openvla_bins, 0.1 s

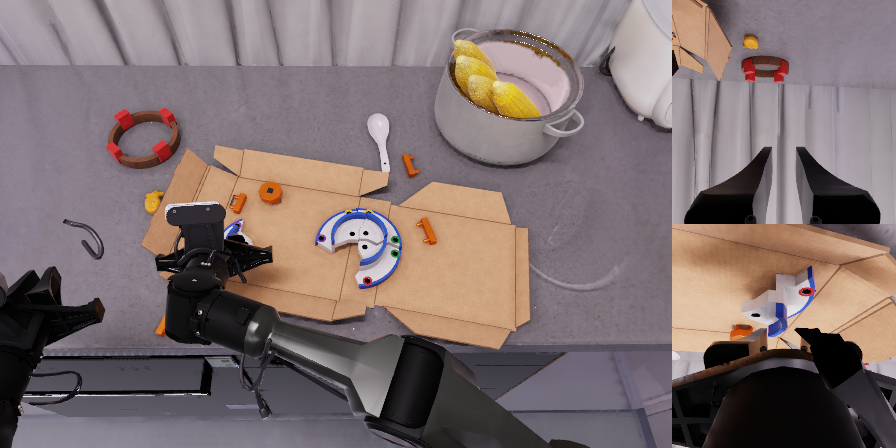R -178 29 736, -7 -28 96, -100 7 -5, 32. L -349 68 553, -19 -56 80, -98 18 -11, 17. Camera 711, 0 -52 -85

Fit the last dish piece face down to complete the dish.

128 128 130 128 128 128 91 128 128 128 128 128 128 47
